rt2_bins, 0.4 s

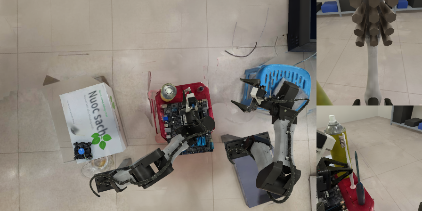R 254 -272 652, 59 79 -17, 80 -60 -2, 92. L 304 -84 547, 97 -5 -25, -5 -100 0, 24. Camera 230 64 1794, 4 -1 -100, -24 -97 0

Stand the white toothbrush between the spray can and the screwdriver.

0 128 128 128 128 128 128 1 128 128 127 127 128 128 216
